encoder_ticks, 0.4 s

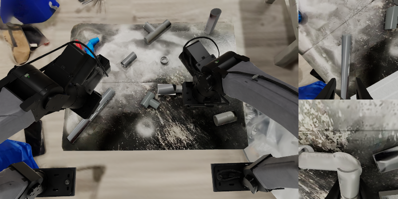R joints 31 94 57 -52 -1 31, 228 -162 30, -1 3 -100, 0 -100 -3, 29. L joints -38 78 60 -57 2 -2, 218 141 109, 17 -15 -97, -59 -81 3, 33. Camera 56 -4 712, 26 -2 -97, -3 -100 2
2400,3122,2697,1459,2038,2404,29,1617,2941,2727,1398,2070,2024,33

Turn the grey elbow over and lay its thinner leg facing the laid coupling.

2401,3130,2694,1465,2056,2411,0,1618,2941,2711,1397,2053,2036,32
